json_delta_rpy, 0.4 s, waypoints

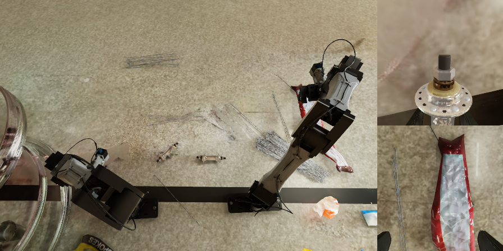R 384 -511 135, 35 -5 -93, 1 -100 5, 92. L 108 356 36, 13 -5 -99, -33 -94 1, 39. Camera -128 19 922, 46 -2 -89, -6 -100 -1

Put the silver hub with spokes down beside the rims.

{"right": {"position": {"x": 0.0, "y": 0.1, "z": 0.1}, "rotation": {"roll": -0.1, "pitch": 0.0, "yaw": -0.1}}, "left": {"position": {"x": 1.7, "y": -0.8, "z": -12.4}, "rotation": {"roll": -0.5, "pitch": -1.0, "yaw": -0.7}, "grip": 0.00}}
